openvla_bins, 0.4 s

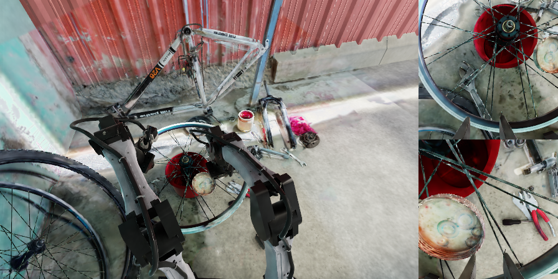R 35 147 817, -8 55 83, 92 -29 28, 27. L -217 86 705, 14 32 94, 92 30 -24, 28. Camera 924, -3 -68 -73

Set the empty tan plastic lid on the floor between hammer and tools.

127 132 135 125 129 127 72 128 128 128 128 129 128 82
